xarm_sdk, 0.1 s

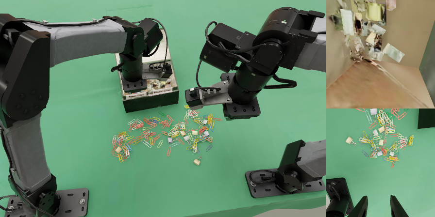R 140 -156 163, 16 2 -99, 99 -4 16, 35. L 320 78 64, 23 5 -97, -96 -12 -23, 17. Camera -151 33 622, 56 -6 -82, -10 -99 0
right.set_servo_cartesian([140.4, -156.2, 163.1, 171.0, -1.2, 88.1])
right.set_gripper_position(320)
left.set_servo_cartesian([319.6, 77.6, 64.5, -166.5, 1.1, -82.7])
left.set_gripper_position(157)

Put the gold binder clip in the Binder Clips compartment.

right.set_servo_cartesian([125.0, -134.6, 136.2, 173.2, 1.5, 101.0])
right.set_gripper_position(318)
left.set_servo_cartesian([322.2, 77.5, 56.4, -166.3, 0.8, -83.0])
left.set_gripper_position(148)
